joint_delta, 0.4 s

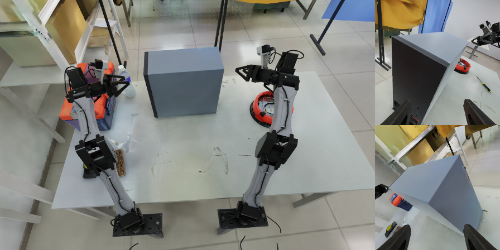R joints -19 123 136 -47 -62 1, 541 -263 365, 66 70 -26, 51 -68 -53, 68. L joints 21 132 138 -44 82 20, 538 258 340, 46 -88 -10, -83 -47 31, 67. Camera -106 10 956, 54 -2 -84, -6 -100 -1

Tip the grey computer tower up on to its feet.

R500494484534504505499 L503483495536494495499
